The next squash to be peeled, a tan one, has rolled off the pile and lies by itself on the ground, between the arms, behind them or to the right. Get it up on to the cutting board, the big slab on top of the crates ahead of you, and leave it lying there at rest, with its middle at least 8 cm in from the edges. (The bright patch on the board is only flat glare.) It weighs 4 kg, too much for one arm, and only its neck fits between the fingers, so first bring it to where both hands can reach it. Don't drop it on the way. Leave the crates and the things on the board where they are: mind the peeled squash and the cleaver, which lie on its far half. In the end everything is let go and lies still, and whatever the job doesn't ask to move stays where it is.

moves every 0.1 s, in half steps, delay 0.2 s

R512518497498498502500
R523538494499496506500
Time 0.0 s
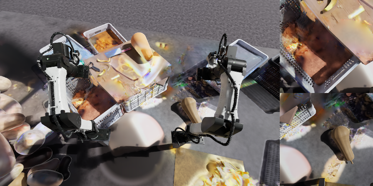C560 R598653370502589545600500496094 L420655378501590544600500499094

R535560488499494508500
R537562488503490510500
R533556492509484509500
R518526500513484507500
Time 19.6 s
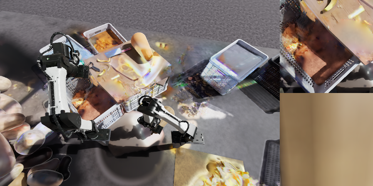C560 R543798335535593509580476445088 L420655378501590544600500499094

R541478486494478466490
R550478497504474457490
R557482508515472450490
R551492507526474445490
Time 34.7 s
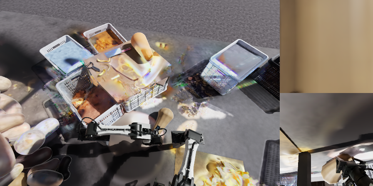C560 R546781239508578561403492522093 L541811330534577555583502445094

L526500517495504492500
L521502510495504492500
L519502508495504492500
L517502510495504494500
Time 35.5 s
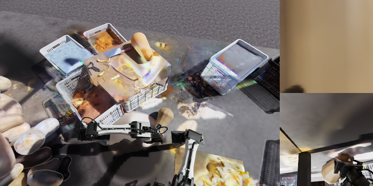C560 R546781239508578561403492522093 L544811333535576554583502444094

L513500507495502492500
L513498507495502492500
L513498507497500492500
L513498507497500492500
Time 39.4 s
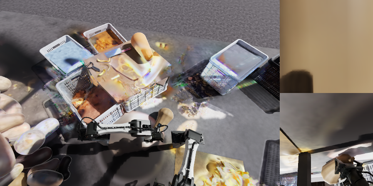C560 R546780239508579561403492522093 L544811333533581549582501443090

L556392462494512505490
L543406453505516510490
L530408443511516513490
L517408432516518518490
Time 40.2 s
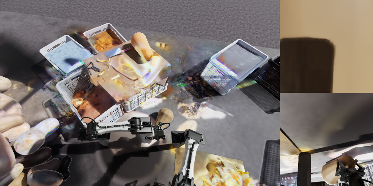C560 R546780239508579561403492522093 L541809332522590538580506440090

L500500500500500500490
L500500500500500500490
L511500509
L513496505
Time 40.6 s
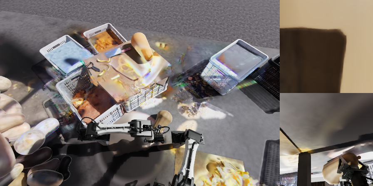C560 R546780239508579561403492522093 L537811327518590540580510440090

L513496505
L511496505
L511496505
L507490491498506504490
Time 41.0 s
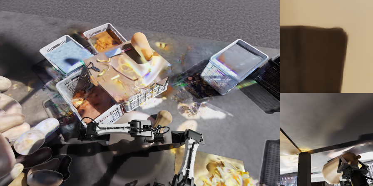C560 R546780239508579561403492522093 L537811327518590540580511440090

L506484477497510508490
L505478467497512510490
L506470457497514510490
L511458467501514508490
L517444472504514504490
L524432475508516499490
L530420481512516497490
L539408484514516495490
L545396489519516494490
L555384492523516492490
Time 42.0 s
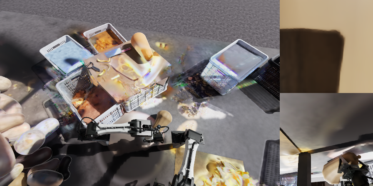C560 R546780239508579561403492522093 L537811327520590539580508440090

L566374495525514487490
L570374493523510486490
L574378492522508484490
L565384491525510487490
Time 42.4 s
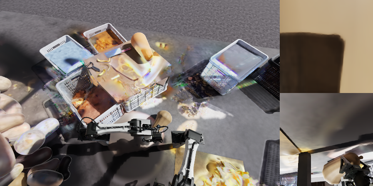C560 R546780239508579561403492522093 L535810328521590539577509437090

L557388492527514491490
L549392491529516493490
L543394487530518497490
L537396486534518496490
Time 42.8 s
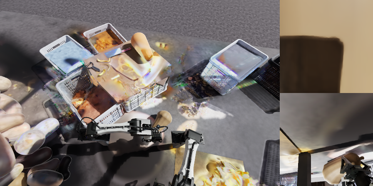C560 R546780239508579561403492522093 L534810328521590539576510436090

L530398483536518496490
L525398473537516492490
L527396465537514490490
L526396457533510487490
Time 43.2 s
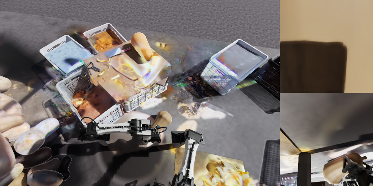C560 R546780239508579561403492522093 L532810328522588542572514432090

L527396453531508485490
L529398447526504481490
L530398441524502477490
L530398437520500476490
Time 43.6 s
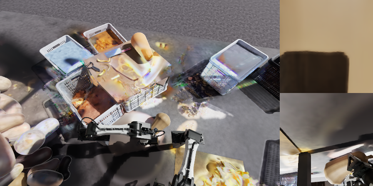C560 R546780239508579561403492522093 L527809324522586546569519431090

L500500500500500500490
L500500500
L507500509
L509496505
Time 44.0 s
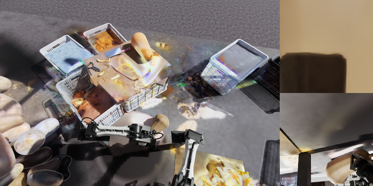C560 R546780239508579561403492522093 L524810321523586546571518431090

L509496505
L502488496505508506490
L495480486505510512490
L492468481507514513490
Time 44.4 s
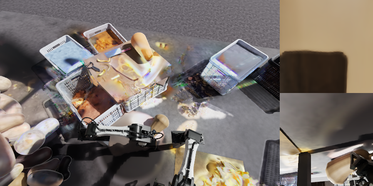C560 R546780239508579561403492522093 L524810321523586546571518431090

L489458475510516517490
L492446479510516517490
L498434480510516517490
L504426477510516515490
L504418477512518515490
L501414472509518513490
L497412468511518513490
L506406465511518507490
L517402466512516501490
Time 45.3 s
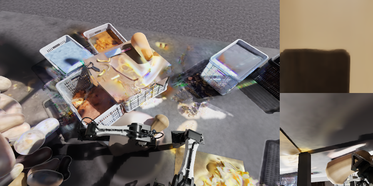C560 R546780239508579561403492522093 L523809321521587544568519430090

L526396463512514495490
L536392462513512489490
L540390458512510483490
L546386455509508475490
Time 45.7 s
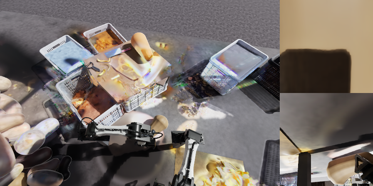C560 R546780239508579561403492522093 L520806320520588542566520428090

L545388449509506471490
L547390445507502469490
L548398443507502467490
L544402441505500467490
